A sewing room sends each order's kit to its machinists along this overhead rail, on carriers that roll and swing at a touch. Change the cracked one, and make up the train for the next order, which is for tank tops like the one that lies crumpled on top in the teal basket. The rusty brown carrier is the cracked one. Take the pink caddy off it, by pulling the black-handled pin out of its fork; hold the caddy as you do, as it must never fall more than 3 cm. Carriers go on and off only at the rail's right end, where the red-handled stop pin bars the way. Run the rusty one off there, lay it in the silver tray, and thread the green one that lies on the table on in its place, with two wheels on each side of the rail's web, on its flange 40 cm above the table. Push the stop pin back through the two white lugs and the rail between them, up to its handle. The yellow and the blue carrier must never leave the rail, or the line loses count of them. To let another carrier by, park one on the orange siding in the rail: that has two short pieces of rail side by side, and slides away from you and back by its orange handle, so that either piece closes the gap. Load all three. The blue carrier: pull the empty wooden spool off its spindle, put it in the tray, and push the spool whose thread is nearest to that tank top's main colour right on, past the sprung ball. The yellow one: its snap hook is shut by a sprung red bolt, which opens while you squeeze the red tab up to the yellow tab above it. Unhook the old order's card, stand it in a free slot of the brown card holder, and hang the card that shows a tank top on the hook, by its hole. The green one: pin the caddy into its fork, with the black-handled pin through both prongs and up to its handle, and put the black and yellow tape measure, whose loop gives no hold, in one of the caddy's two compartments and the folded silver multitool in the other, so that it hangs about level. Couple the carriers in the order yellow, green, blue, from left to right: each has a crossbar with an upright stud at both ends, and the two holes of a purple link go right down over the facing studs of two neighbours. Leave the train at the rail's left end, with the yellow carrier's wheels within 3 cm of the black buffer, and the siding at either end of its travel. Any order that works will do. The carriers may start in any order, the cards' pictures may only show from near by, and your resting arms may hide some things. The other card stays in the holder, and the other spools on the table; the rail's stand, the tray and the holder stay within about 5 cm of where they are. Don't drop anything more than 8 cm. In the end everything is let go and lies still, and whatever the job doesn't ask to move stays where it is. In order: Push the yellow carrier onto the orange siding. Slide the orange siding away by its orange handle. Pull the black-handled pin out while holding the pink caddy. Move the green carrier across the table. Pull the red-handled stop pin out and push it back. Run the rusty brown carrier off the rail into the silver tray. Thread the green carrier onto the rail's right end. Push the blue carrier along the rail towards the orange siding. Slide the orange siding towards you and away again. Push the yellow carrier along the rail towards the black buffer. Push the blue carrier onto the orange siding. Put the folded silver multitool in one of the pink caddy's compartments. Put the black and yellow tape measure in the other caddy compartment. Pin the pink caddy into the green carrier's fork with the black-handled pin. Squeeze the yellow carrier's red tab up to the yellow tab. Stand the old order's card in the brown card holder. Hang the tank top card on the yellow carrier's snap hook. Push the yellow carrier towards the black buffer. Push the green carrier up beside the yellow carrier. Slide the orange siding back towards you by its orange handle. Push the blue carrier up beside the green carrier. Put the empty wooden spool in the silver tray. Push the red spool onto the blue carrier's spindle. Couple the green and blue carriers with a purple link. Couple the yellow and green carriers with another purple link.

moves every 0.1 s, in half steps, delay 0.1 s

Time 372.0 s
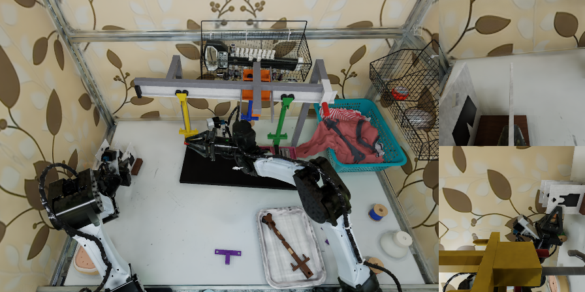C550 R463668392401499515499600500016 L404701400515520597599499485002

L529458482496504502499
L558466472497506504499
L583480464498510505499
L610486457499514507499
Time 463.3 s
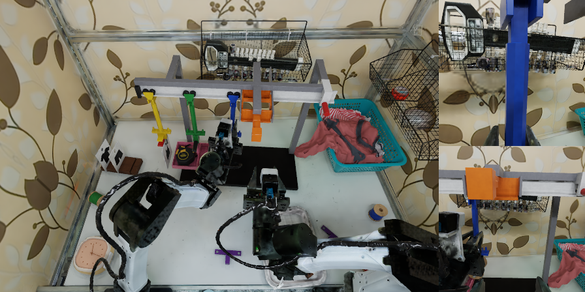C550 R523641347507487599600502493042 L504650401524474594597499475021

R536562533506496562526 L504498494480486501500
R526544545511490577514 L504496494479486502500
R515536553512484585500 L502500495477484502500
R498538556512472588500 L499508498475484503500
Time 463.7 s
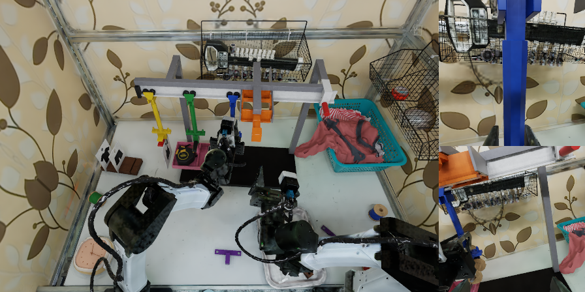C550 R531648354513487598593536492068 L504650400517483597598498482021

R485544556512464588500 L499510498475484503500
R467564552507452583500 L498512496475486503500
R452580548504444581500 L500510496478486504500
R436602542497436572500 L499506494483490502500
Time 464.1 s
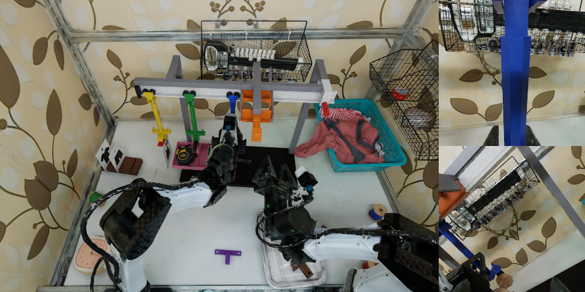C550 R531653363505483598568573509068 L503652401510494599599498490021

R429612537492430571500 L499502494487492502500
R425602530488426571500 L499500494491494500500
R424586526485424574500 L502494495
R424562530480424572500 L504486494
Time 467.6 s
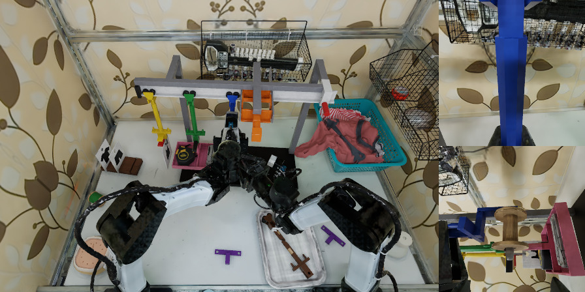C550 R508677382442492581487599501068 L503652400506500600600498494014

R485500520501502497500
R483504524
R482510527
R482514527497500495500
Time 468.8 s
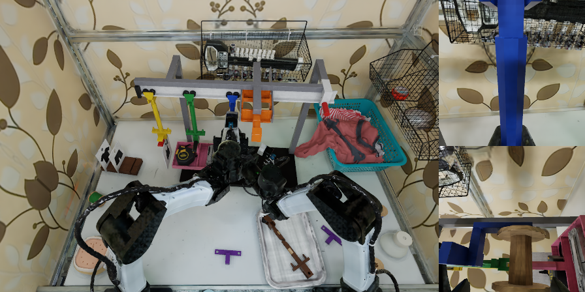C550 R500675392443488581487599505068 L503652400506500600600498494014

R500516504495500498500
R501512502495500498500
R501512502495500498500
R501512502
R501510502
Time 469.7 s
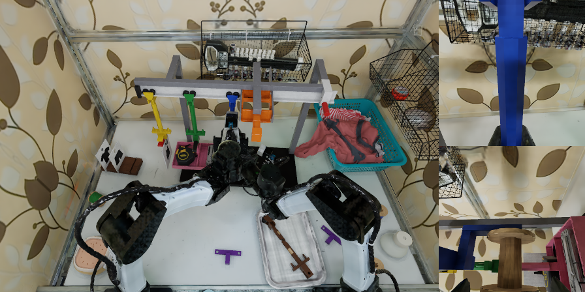C550 R500677392443491581488599502068 L503652400506500600600498494014

hold
R500500500500498500460
R500498500500498500460
R500500500500498500460
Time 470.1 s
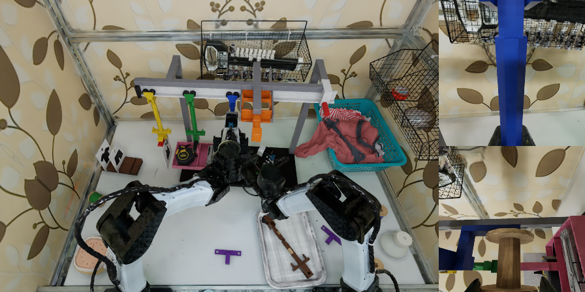C550 R500676393443491581487599503044 L503652400506499600600498494014

R499502498500500500460
R499502498500500500460
R499502498500500500460
hold
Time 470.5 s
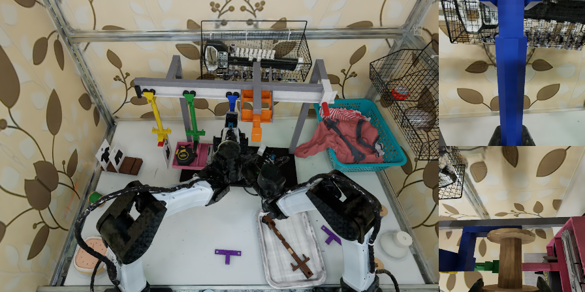C550 R500676393442491581487599502044 L503652400506500600600498494014

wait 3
R496502495500498500490 L495500504
R491502491500496500490 L492500506
R485502483500492500490 L487498511502498499490
R479502475500488500490 L484496512502496499490
R470502466500484500490 L481492516504494498490
R461504457501480497490 L476490519504494498490
R455504449501476497490 L473488522505492496490
R450506442501472497490 L468486525505492496490
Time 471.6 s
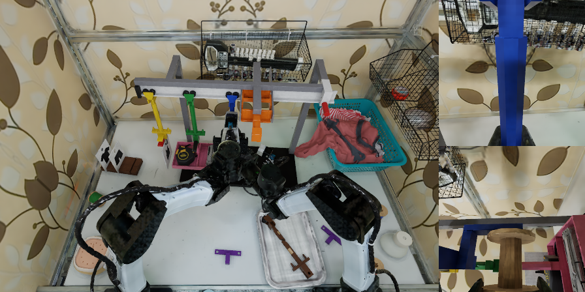C550 R500676392442490581487599502044 L503652400506499600600498494014

R444506436501470497490 L464484526505490496490
R439506430501468497490 L461484530506490495490
R437506426501466497490 L459482531506488495490
R433508421500464496490 L457482534506488495490
R433508421500462496490 L457482534506488495490
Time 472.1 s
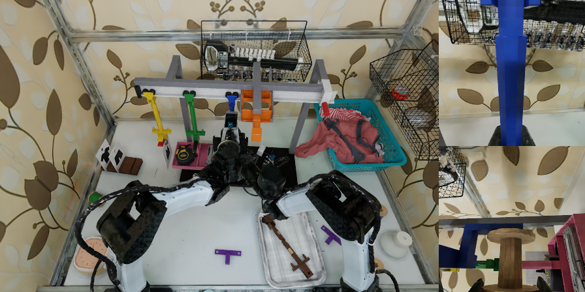C550 R500676392442490581486599503044 L503651400506499600600497494014

R431508422500462496490 L457482534506488495490
R436508427499464494490 L460484533506490495490
R443510439499468494490 L467484527505492493490
R447510441499470494490 L468484526505492491490
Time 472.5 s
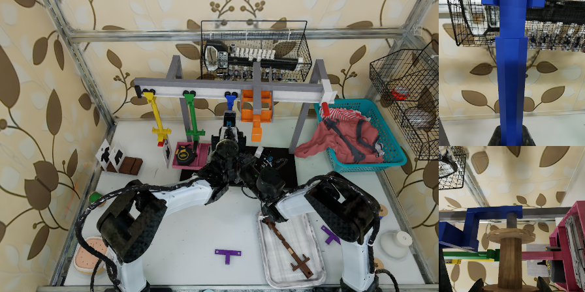C550 R498676389439489579485599503044 L501651401504498600600499496014

R448510443499470494490 L468484526503492492490
R448510443499470494490 L468484526503492492490
R448510443499470494490 L468484526505492491490
R450508447499470494490 L470484526505494491490
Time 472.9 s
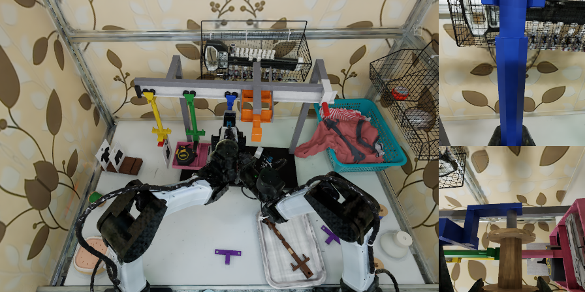C550 R497676388439488578485599503044 L501651401503498600600500497014

R451510450498472492490 L470484526505494491490
R452508452498472492490 L472484525504494489490
R452510452498472492490 L472484525504494489490
R456510450498472492490 L476484523504494489490
R458508449499474494490 L479486521504496489490
R461508448499476494490 L482486518502496490490
R466508448499480494490 L486488516503498492490
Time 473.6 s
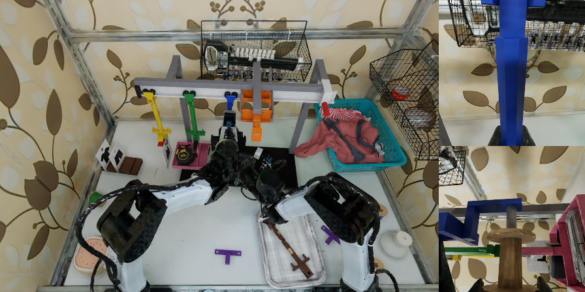C550 R497676387438488578485599503044 L501651401503498600600500497014

R473508449497484493490 L490490512503498492490
R478508451497488493490 L495492509501500493490
R484508452497492495490 L498494505501500493490
R489508459497496495490 L502496504499502494490
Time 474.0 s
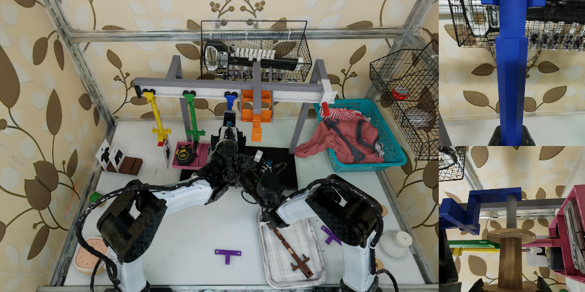C550 R497676384438489578485599503044 L501651401503498600600500497014

R492506461497498495490 L504496503499502494490
R495506467497498495490 L507498501499504494490
R499504471497500495490 L508498498499504494490
R512496483501506497490 L508498498498504496490
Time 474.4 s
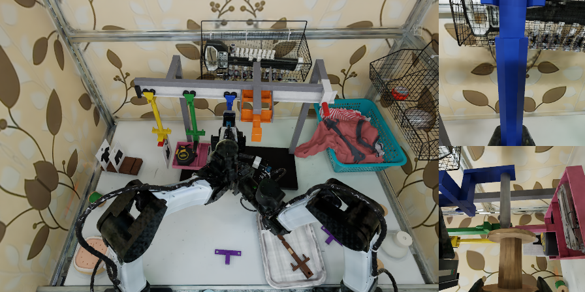C550 R494679376435493576488599499044 L501651401503498600600498497014

R525480497504514500490 L509500496
R530468501506516504490 L511502495498504501490
R530462503507518505490 L511502495
R531464505507518505490 L510504493496504502490
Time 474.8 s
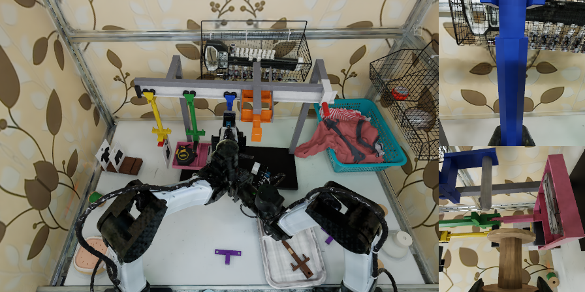C550 R495681374436495576490599497044 L502651401504498600600497496014

R529468506507518505490 L508504494
R529468508509516505490 L506504495
R525466510509514505490 L505502497
R523464511510512506490 L504502498
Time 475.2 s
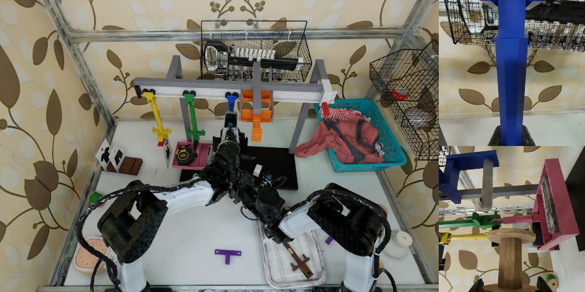C550 R496682373438496578491600497044 L503652400505499600600498495014

R521462512510512506490
R521462512510512506490
R520462510510510506490
R518466509510508506490
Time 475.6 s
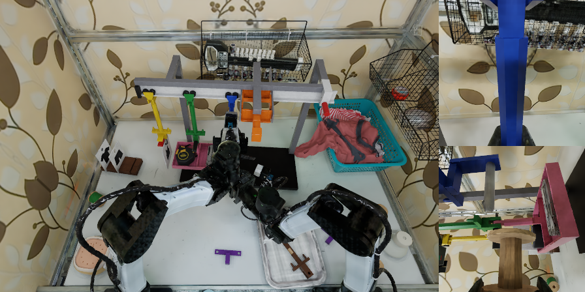C550 R497680373439495579490599499044 L503652400505499600600497495014

R514476506506506504490
R510490506
R504500505
R502504504
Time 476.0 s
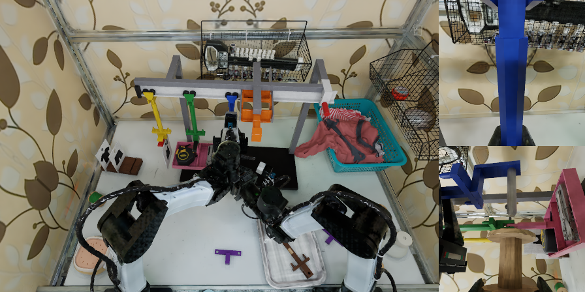C550 R498676374441491580487599502044 L503652400505499600600497495014

R501504502
R501504502
R500504500
R498504501
R497504499
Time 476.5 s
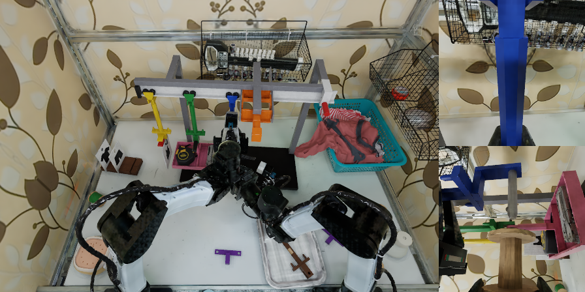C550 R498676374442491581487599502044 L503652400505499600600498494014

R498504501
R497504499
R497504499
hold
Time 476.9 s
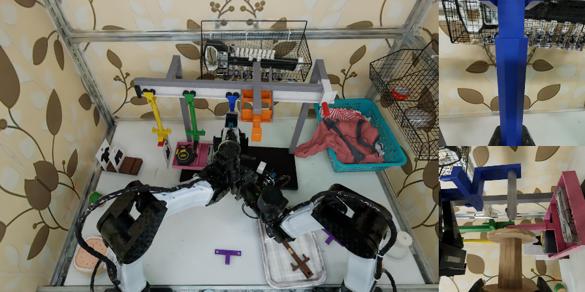C550 R498676374442491581488599502044 L503652400505499600600498494014

hold
hold
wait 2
R503506501503498496490 L498500501500500500514
R508510503507496492490 L498502501500500500508
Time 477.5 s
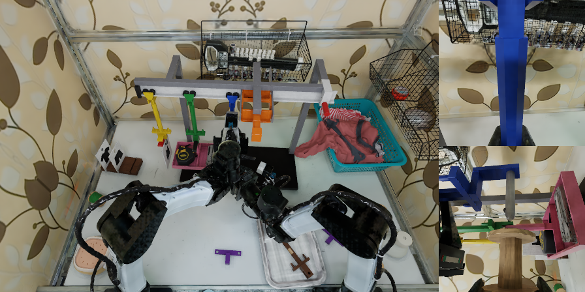C550 R498677374442491581488599502044 L503652400506500600600498494015

R516524501514492478490 L498500501500500500506
R521538497521484465490 L498492501
R525556492529476450490 L499488498505500496500
R527566487536468440490 L499488498505500496500
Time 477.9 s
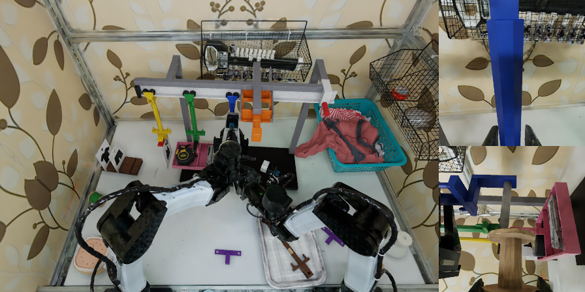C550 R503681375438495578502600508044 L503654400506502600600500494022

R531574482541460433490 L499488498505500496500
R535576476543454428490 L497488499505500496500
R539570470545448427490 L497490499
R542570466543442424490 L499492498
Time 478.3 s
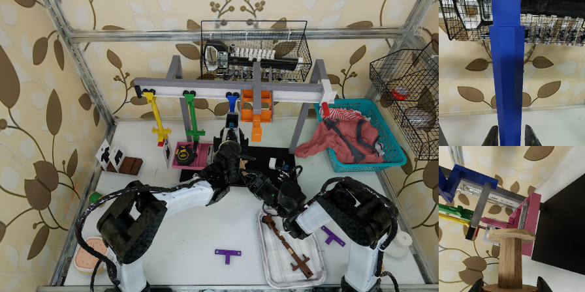C550 R512691376426505567532591527044 L503653400506500600600499494022

R546568462541436424490 L499496498
R552560461540432427490
R555558458537428431490
R555562458535426434490
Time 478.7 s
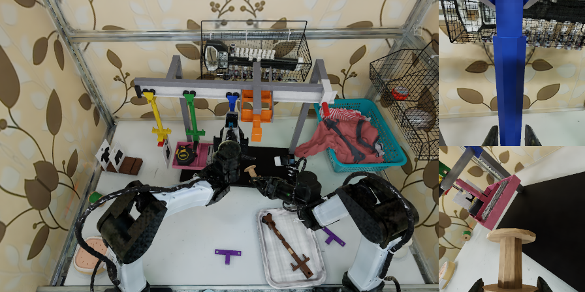C550 R524700375417525550552567553044 L503652400506500600600498494022

R555560453533424440490
R559560447528422444490
R560556431525422450490
R560550417523422456490
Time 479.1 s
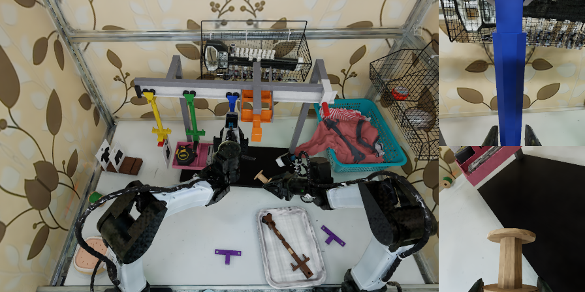C550 R535707374416544531549538578044 L503652400506500600600498494022

R559542393521424461490
R557534379519424466490
R553520367519428475490
R552502368522434481490
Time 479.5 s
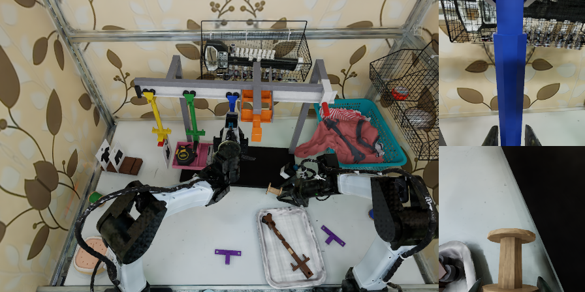C550 R544712365419557513529520594044 L503652400506500600600498494022

R545490373524442486490
R538486377522446490490
R525506392510458493490
R517522412503468496490
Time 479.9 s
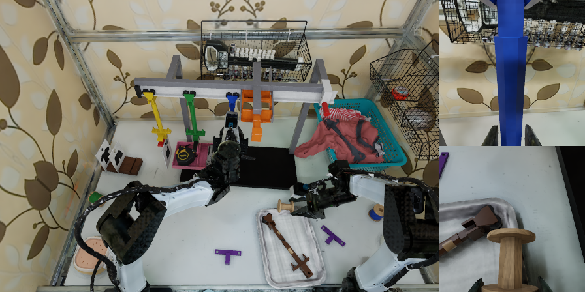C550 R552710349423564502501499600044 L503652400506500600600498494022

R507538437495480498490
R503546456492488502490
R499540471490494503490
R498536479488498503490
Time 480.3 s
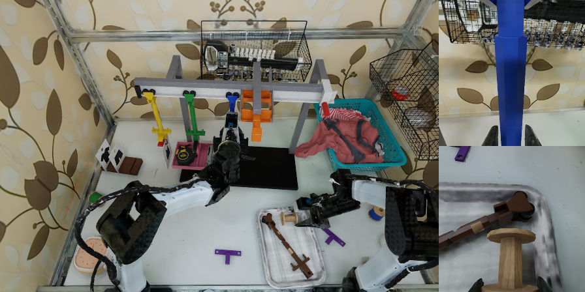C550 R554716344425566497493496600044 L503652400506500600600498494022

R498520481488500503490
R498512481488500503490
R497508479486502503490
R498508477484502503490
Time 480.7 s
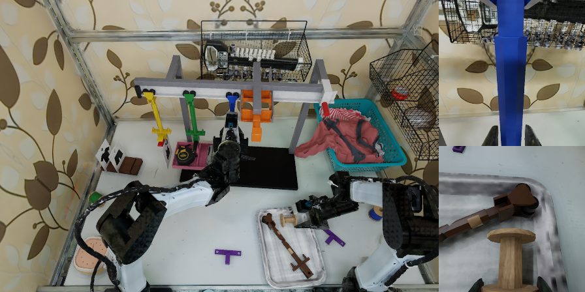C550 R554717344425566498492494599044 L503652400506500600600498494022

R497508475484502503490
R497508475482502504490
R496506478484502503490
R497502484486502503490
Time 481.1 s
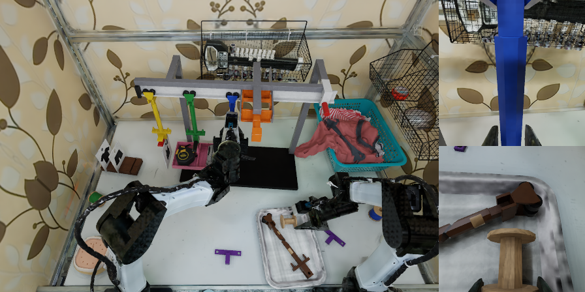C550 R554718343424565497492496600044 L503652400506500600600498494022

R497500486489500501490
R498500487492500502490
R498500492494500501490
hold
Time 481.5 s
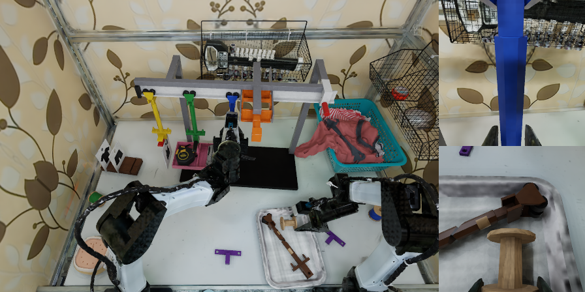C550 R553718342424564494493500600044 L503652400506500600600498494022

hold
hold
hold
R502500504502500499517
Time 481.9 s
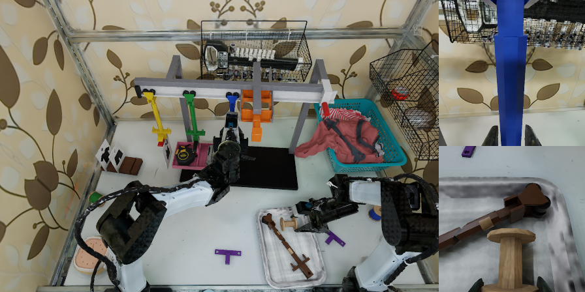C550 R553718341424564493493501600044 L503652400506500600600498494022

R501500502502500499517
R501500502502500499516
R500500504
R502500504
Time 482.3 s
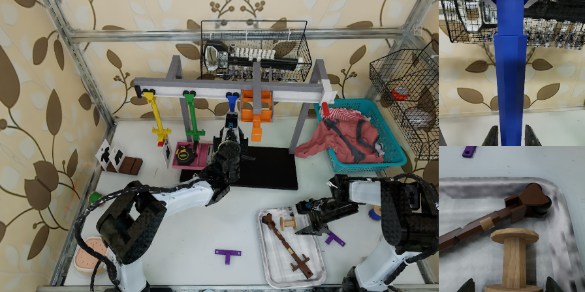C550 R553718341424564493493502600060 L503652400506500600600498494022

R502500504
R502500504
R500500504
R500500504
R500500504
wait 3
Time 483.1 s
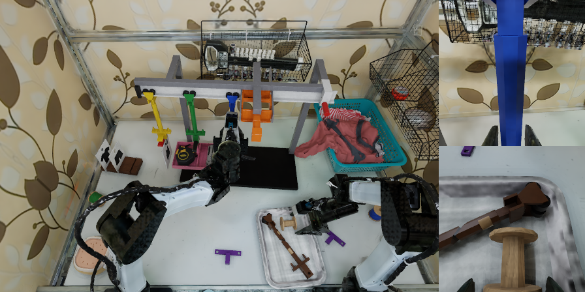C550 R554718341424565494493501600060 L503652400506500600600498494022

hold
hold
R504490503 L500500500500500500479
R508484507 L500500500500500500479
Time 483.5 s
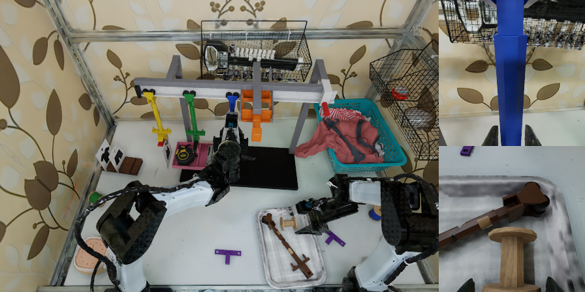C550 R554718341424565494493501600060 L503652400506500600600498494014

R514476506 L500500500500500500487
R521470506 L501500502500500500487
R528466502 L501500502500500500487
R530460497
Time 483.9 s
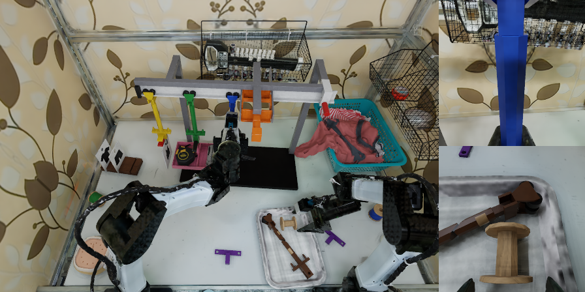C550 R556716343424565495494501600060 L503652400506500600600498494014

R537460489496504491500
R541462480490510485500
R552472466482520471519
R560482455474528461519
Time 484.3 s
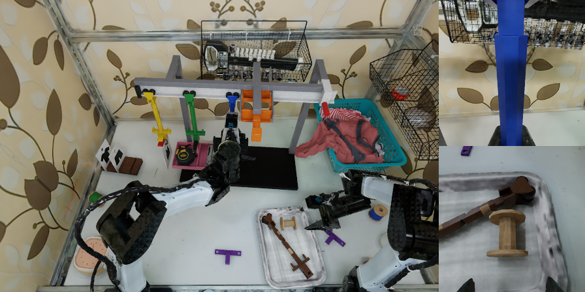C550 R563711342428569498499502600069 L503652400506500600600498494014

R570492444465540450510
R575500430457548443500
R581506425451552437500
R585508423451556435500
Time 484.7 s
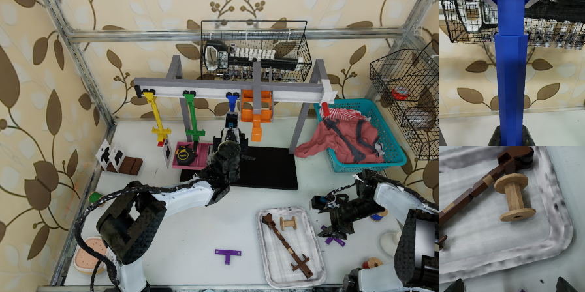C550 R573709336448585501522511597078 L503652400506500600600498494014

R587508422450558433500
R589506421449560431500
R589504421451558431500
R590502420452558430500
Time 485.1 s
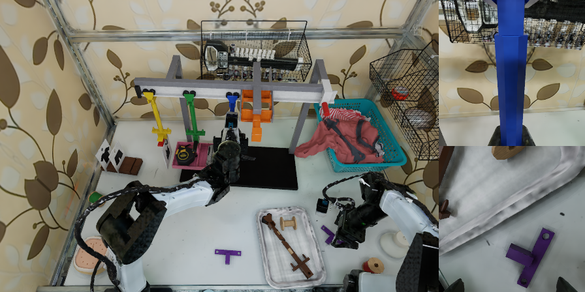C550 R586710326477597492552519583078 L503652400506500600600498494014

R591496422456558428500
R591492422456558428500
R585490428460552432500
R577490434463548438500
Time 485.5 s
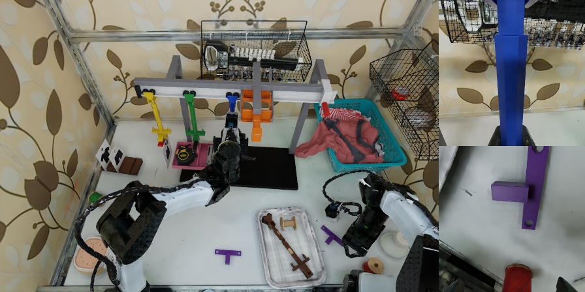C550 R599709317504597475578512561078 L503652400506500600600498494014

R561492446469536450500
R547492455474528461500
R531492467483516475500
R519492475489510486500
